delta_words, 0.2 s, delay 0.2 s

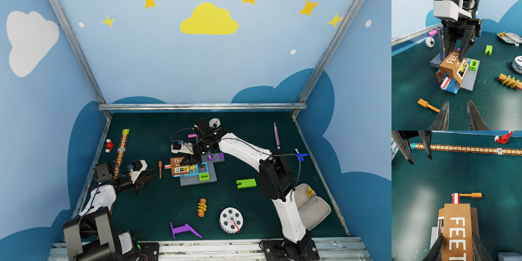R -51 778 455, -71 69 -10, -14 1 99, 35. L -169 761 378, 82 28 50, 51 1 -86, 23. Camera 906, 1 78 63, 100 -2 0

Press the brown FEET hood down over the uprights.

R left 1 down 11 near 1 tipaway 0 close 35 L right 0 tipaway 0 close 1
